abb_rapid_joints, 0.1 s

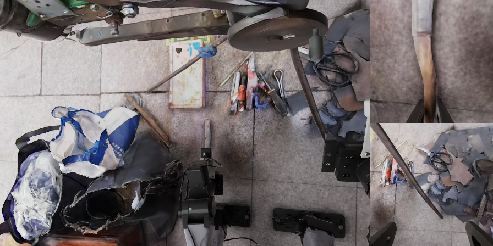R joints -12 76 99 -84 -7 -11, 276 -173 309, 49 2 -87, 1 -100 -2, 92. L joints 9 48 21 -51 -3 10, 134 172 16, 18 10 -98, 0 -99 -10, 17. Camera 300 -1 855, 1 30 -96, 0 -96 -30
T_ROB_R: MoveAbsJ [-12.3,75.6,98.8,-83.8,-6.5,-11.1], vmax, fine, tool0;
T_ROB_R: g_MoveTo 91.9;
T_ROB_L: MoveAbsJ [8.5,48.1,21.4,-51.2,-3.4,9.5], vmax, fine, tool0;
T_ROB_L: g_MoveTo 16.7;

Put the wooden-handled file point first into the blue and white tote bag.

T_ROB_R: g_MoveTo 92.0;
T_ROB_L: MoveAbsJ [7.7,48.4,24.0,-52.6,-3.5,9.1], vmax, fine, tool0;
T_ROB_L: g_MoveTo 0.0;
